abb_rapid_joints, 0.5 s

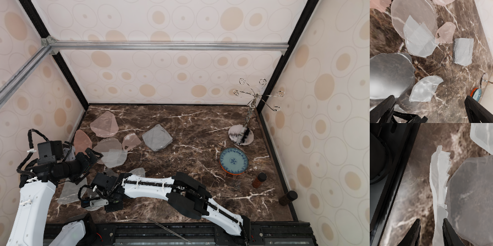R joints 76 136 110 -38 -11 -31, 111 248 46, -7 47 -88, 95 31 9, 27. L joints 16 52 49 -56 24 -34, 232 300 185, 55 -26 -79, 51 -64 57, 94. Camera -114 -64 893, 63 -2 -78, 0 -100 2
T_ROB_R: MoveAbsJ [76.0,135.5,109.9,-38.0,-10.5,-30.9], vmax, fine, tool0;
T_ROB_R: g_MoveTo 26.5;
T_ROB_L: MoveAbsJ [16.4,52.4,49.3,-56.5,23.9,-33.8], vmax, fine, tool0;
T_ROB_L: g_MoveTo 94.2;

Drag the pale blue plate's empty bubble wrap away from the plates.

T_ROB_R: MoveAbsJ [75.3,127.8,106.5,-40.9,-10.5,-31.6], vmax, fine, tool0;
T_ROB_R: g_MoveTo 27.6;
T_ROB_L: MoveAbsJ [-4.1,68.9,57.5,-44.4,6.5,-44.6], vmax, fine, tool0;
T_ROB_L: g_MoveTo 95.0;
